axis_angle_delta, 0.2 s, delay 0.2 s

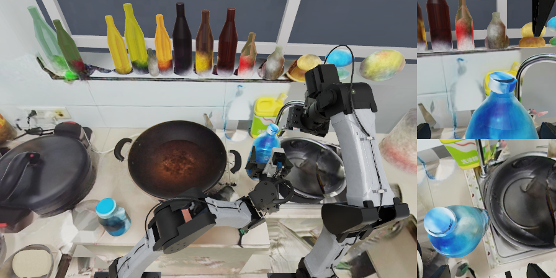R 380 -256 514, 50 -9 -86, -24 -97 -4, 63. L 346 -168 432, 97 -10 20, -10 -99 -4, 91. Camera -102 48 988, 66 -2 -75, 0 -100 3

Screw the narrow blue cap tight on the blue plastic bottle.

done
